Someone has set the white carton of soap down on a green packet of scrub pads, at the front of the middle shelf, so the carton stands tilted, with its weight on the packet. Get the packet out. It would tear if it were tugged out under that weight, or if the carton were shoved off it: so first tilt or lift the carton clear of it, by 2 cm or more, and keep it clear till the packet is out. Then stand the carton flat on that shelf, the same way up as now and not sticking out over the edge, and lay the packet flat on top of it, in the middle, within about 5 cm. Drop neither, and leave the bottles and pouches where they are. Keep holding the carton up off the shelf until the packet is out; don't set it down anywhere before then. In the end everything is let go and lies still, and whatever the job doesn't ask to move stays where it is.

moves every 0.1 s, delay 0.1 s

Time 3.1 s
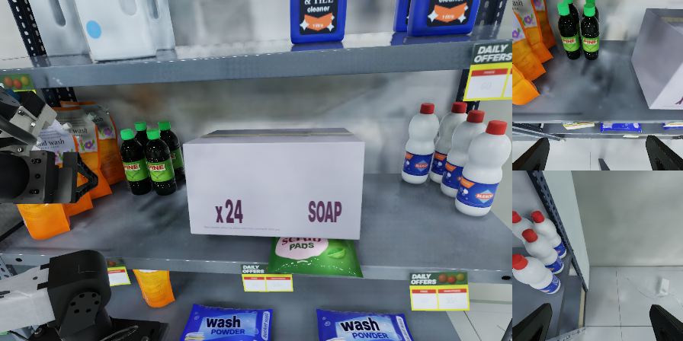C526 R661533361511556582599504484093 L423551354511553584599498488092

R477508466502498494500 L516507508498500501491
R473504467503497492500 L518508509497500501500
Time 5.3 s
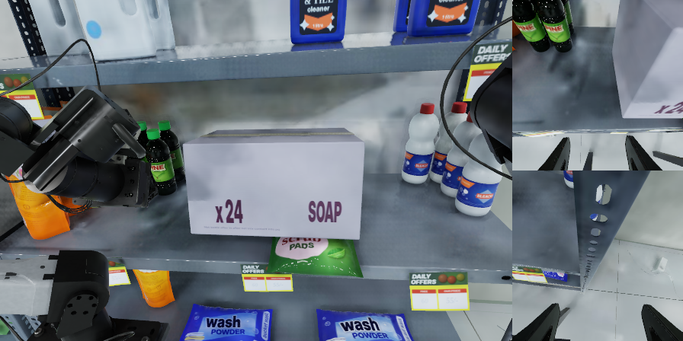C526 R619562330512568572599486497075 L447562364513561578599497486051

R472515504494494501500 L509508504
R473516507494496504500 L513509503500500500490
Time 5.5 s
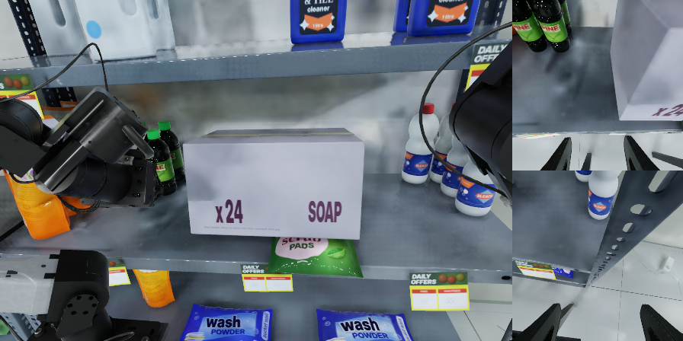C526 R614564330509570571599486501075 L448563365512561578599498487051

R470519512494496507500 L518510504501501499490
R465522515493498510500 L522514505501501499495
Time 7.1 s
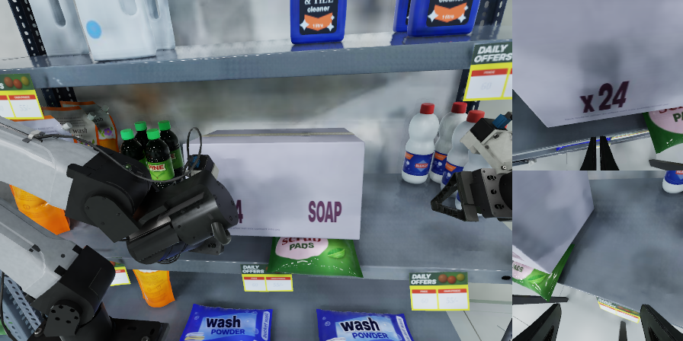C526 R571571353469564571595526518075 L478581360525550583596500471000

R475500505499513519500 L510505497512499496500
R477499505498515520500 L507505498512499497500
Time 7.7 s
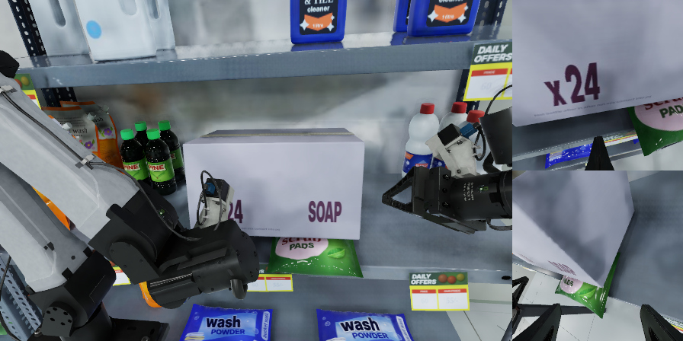C526 R553570354454552572584553515075 L484586357529538588595500469000

R483498503499513517500 L501504500509498498500
R485501503496515517500 L499504501510498498500
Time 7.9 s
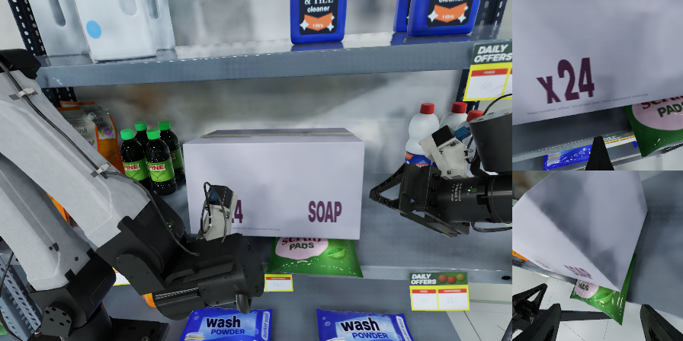C526 R546569353449546573577561515075 L485588357529534589595502469000

R478500502497516519500 L499505501510498497500
R484500501497513515500 L497504501509498499500
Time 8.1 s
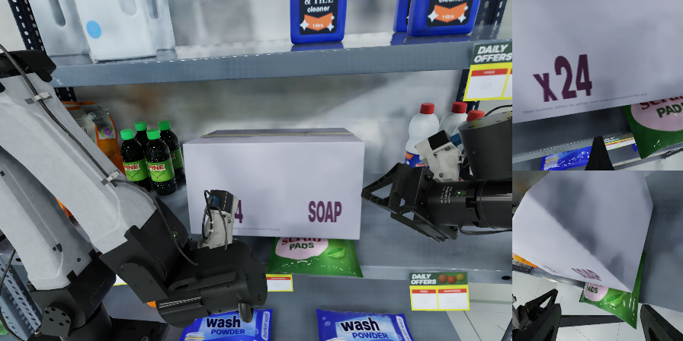C526 R541568352447542574572569513075 L486589357529531591595500469000

R486504501496516515500 L495503502509498499500
R481500500498517518500 L496504502509498497500
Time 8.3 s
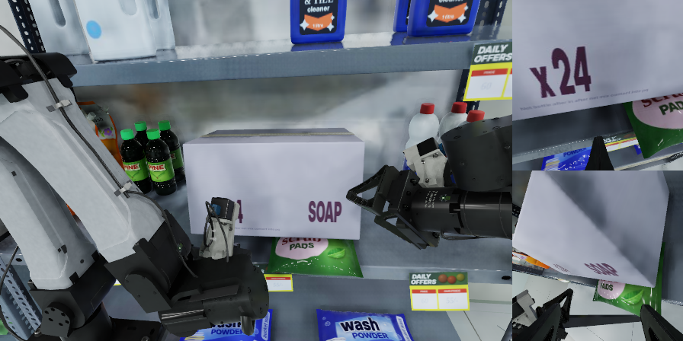C526 R537568352448540575567574508075 L486590357529528592595501470000

R485501499498514514500 L495503502508498499500
R488507499497517514500 L492504503508497501500
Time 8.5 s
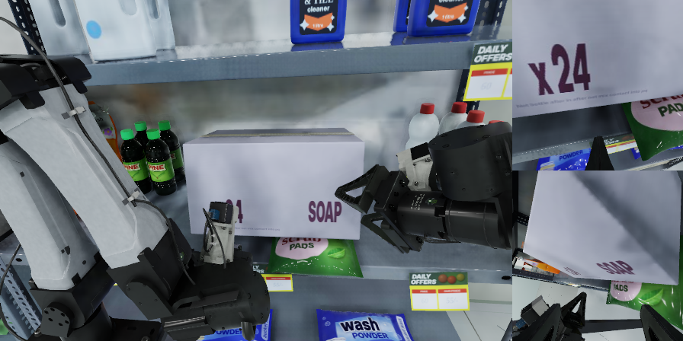C526 R531569350447538576562579504075 L486592357529525592595501470000

R482506498499519517500 L493504504508497499500
R485506497499516514500 L494503504507497498500
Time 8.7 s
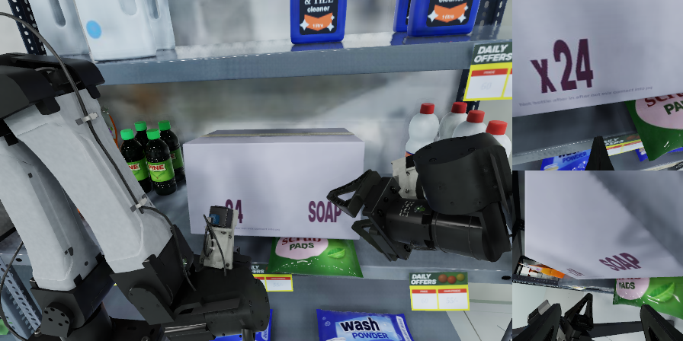C526 R525568349446532578553585502075 L486593357528523593596500471000

R490515496498517513500 L490504505508497500500
R487512494500518517500 L489504507508496500500
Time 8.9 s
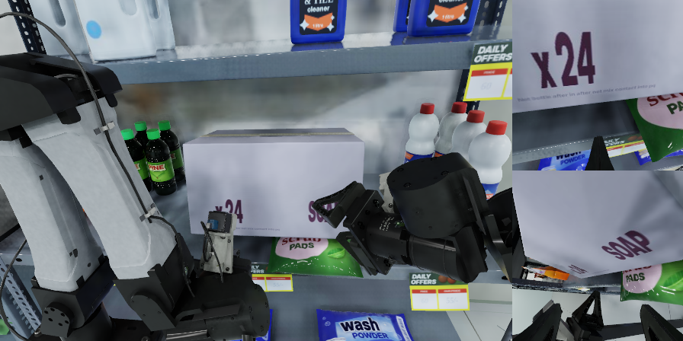C526 R522572348449531580549587497075 L485594357528521594596499472000

R489514493500516514500 L488504507508496501500
R496521492501516514500 L486503508508495502500
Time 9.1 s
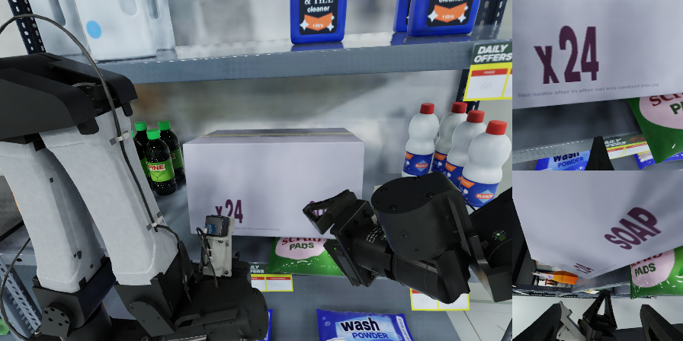C526 R518574346451529582544590495075 L485595358527519594596498473000

R496521490502516518500 L483503510508494502500
R500526490501514514500 L483503510507494501500
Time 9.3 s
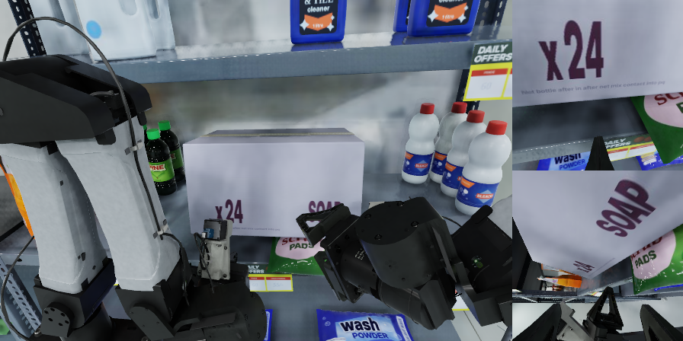C526 R513578343453523585533594493075 L483597359525516595597498475000

R508527492501513512500 L484502509506494502500
R511520494501512514500 L486500508506495502500
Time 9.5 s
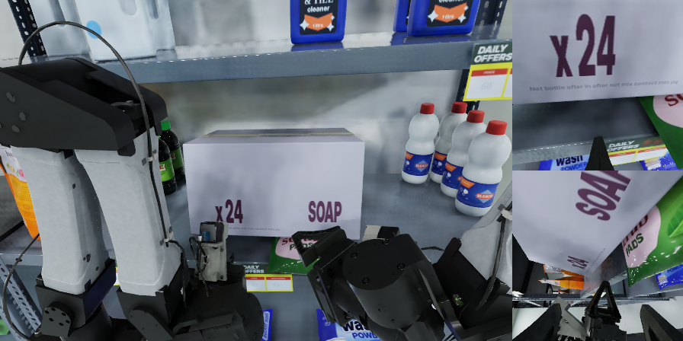C526 R512583341454521586528595491075 L482597360524515596597499476000

R512520494501510511500 L488499507505495501500
R512517496501508509500 L489499506505496501500
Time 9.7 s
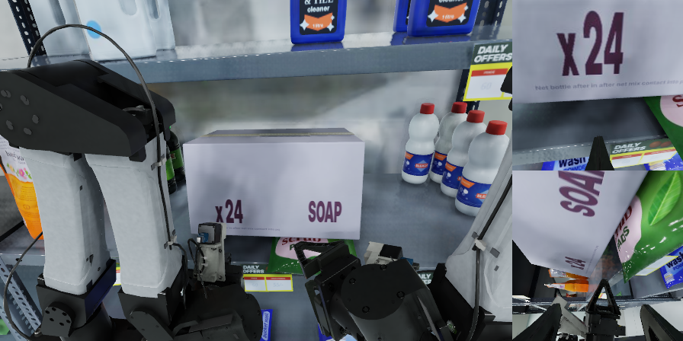C526 R513588339457518588520597490075 L480598361522514597598499478000

R511512497501507508500 L490498505504496501500
R512510498501506506500 L491498504504497502500
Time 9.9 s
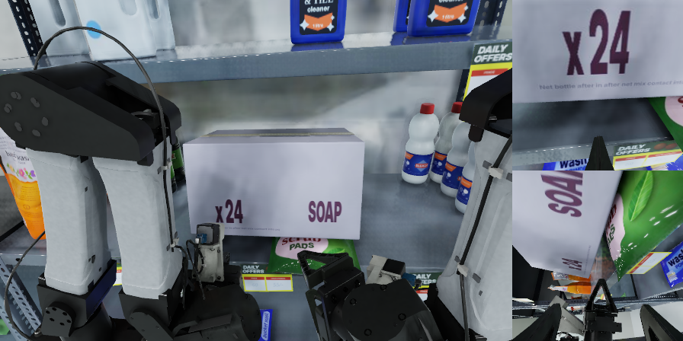C526 R513590338457516589516598490075 L480598361521513597598499479000

R511507498500505506500 L493497504504497501500
R511506499500504506500 L494497503503498501500
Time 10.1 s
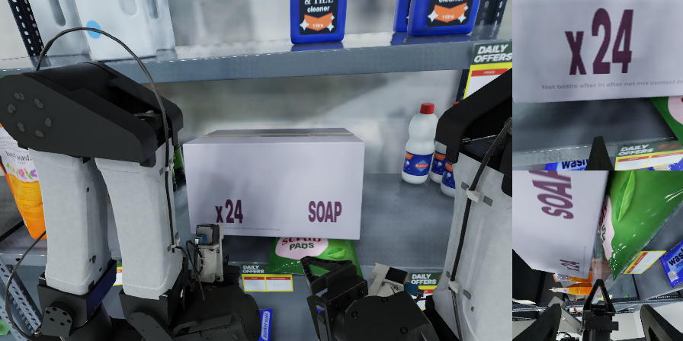C526 R514592337458515590513599489075 L479598361520513597598499479000

R510505499500504506500 L494497503503498501500
R510506499500503505500 L494497503503498502500
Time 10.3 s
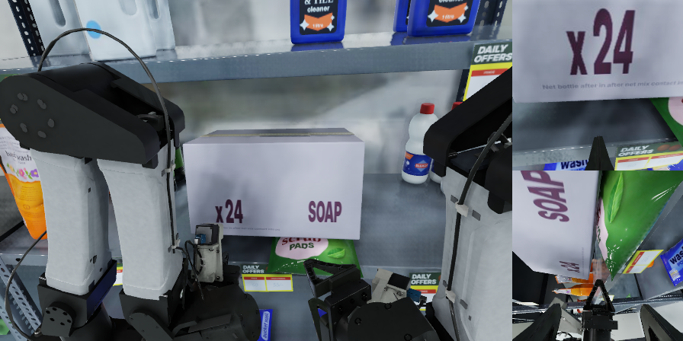C526 R515593337458514590509599488075 L479598361520513597598499480000

R509505499500503505500 L495497503503498501500
R508503500501503503500 L496498502503498501500
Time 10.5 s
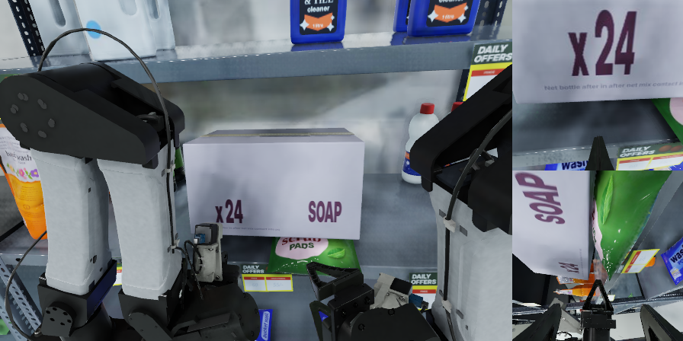C526 R515594337458514590506599488075 L479598362520512597598499480000

R507501500501503501500 L497499501
R506499500501503501500 L498499501
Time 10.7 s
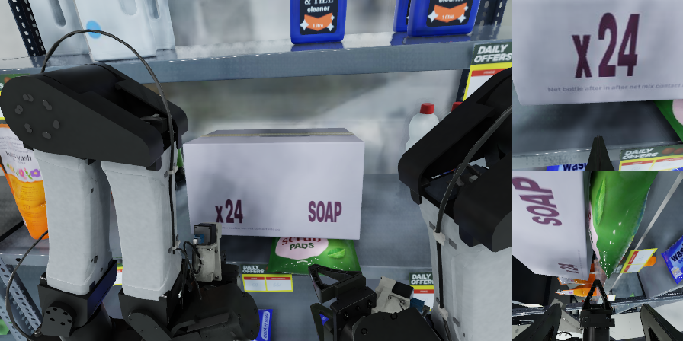C526 R516595337458513590505599487075 L478598362519510598598501481000

R505499501501503501500
R505498501501503501500
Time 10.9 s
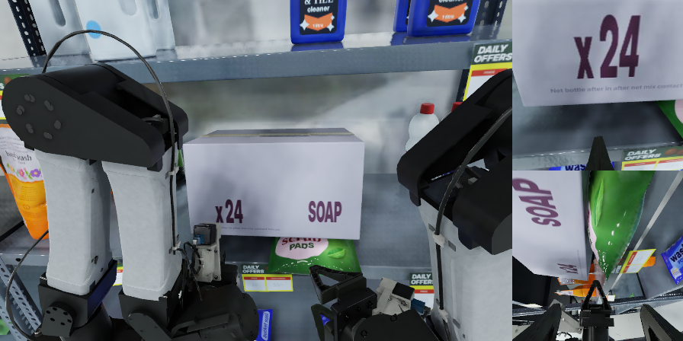C526 R516595336459513590505599487075 L478598362518510598598501482000

R504498501
R504498500
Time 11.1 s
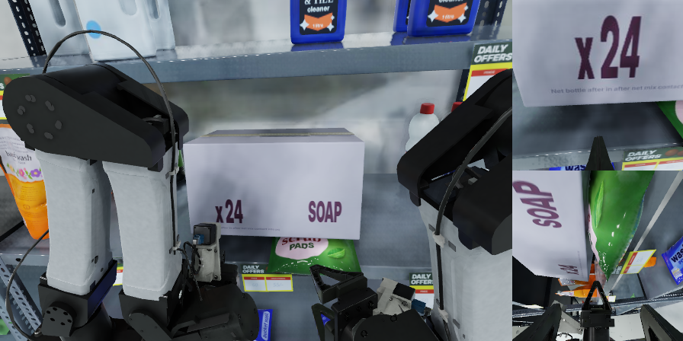C526 R517595337460513591505599488075 L478598362518510598598501482000

R502498500
R501498500
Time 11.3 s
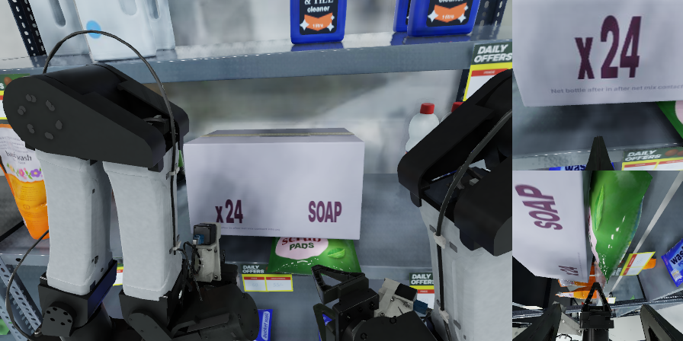C526 R517595337461513591505599488075 L478598362518510598598501482000

hold
hold
